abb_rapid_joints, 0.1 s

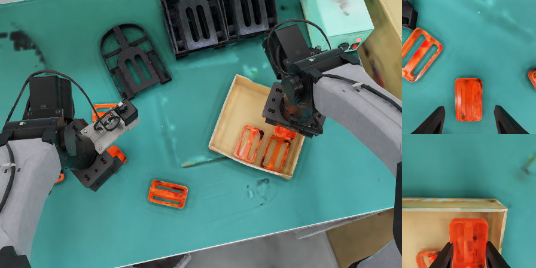R joints 10 100 64 -48 7 43, 318 -190 39, 10 -9 -99, -55 -84 2, 39. L joints -6 97 60 -43 14 52, 317 161 46, 13 -25 -96, -86 -51 1, 62. Camera 81 31 822, 30 -6 -95, -21 -98 0
T_ROB_R: MoveAbsJ [9.8,100.3,64.2,-48.5,7.1,42.7], vmax, fine, tool0;
T_ROB_R: g_MoveTo 39.3;
T_ROB_L: MoveAbsJ [-6.2,97.0,60.1,-43.2,14.0,51.7], vmax, fine, tool0;
T_ROB_L: g_MoveTo 62.0;

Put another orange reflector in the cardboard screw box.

T_ROB_R: MoveAbsJ [8.2,102.0,66.1,-47.0,6.7,40.7], vmax, fine, tool0;
T_ROB_R: g_MoveTo 28.5;
T_ROB_L: MoveAbsJ [-5.9,98.7,56.0,-37.0,14.0,51.5], vmax, fine, tool0;
T_ROB_L: g_MoveTo 61.7;
